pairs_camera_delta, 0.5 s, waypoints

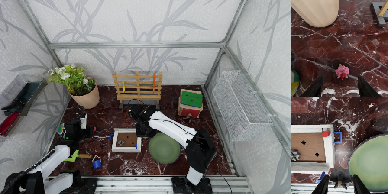R -1 216 804, -3 56 83, 100 3 2, 37. L -363 190 897, 1 -17 99, 100 0 -1, 56. Camera 898, -1 -63 -78

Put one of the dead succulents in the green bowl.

R: position x=+94 y=+39 z=-20 rotation rx=+5.0 ry=+1.2 rz=-1.9 grip=-37 | L: rotation rx=-0.1 ry=+0.0 rz=+0.0 grip=+1
